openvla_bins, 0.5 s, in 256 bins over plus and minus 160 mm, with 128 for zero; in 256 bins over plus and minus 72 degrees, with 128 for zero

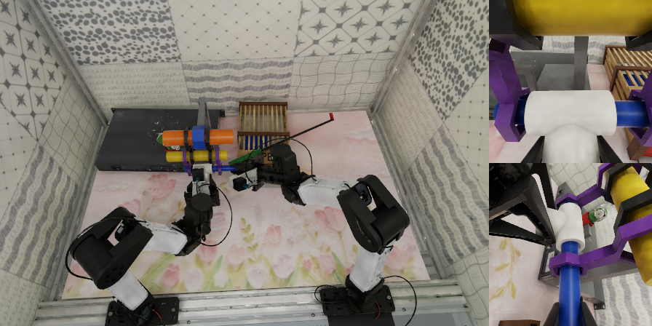R -31 18 931, -88 -13 46, -4 -94 -34, 19. L -131 49 941, -6 -70 71, 100 -6 2, 41. Camera 928, -2 -57 -82

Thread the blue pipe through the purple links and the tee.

120 128 129 127 127 127 0 127 128 128 128 128 127 0
